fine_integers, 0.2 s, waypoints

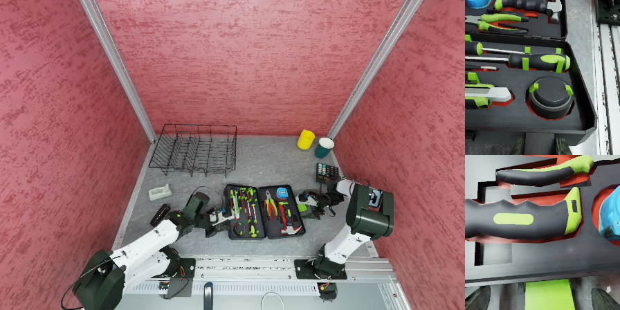R 252 -283 27, 1 62 -78, 100 1 2, 85. L 145 79 99, 7 -77 -63, -99 -15 8, 24. Camera -113 58 898, 62 0 -78, 1 -100 1
25230,-28307,2682,-18233,-18547,-6594,8489,14527,7856,9897,18368,-15258,7983,2432

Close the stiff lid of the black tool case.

24749,-28004,2667,-18117,-18268,-6548,8564,14985,5782,13521,17804,-15710,8508,1350
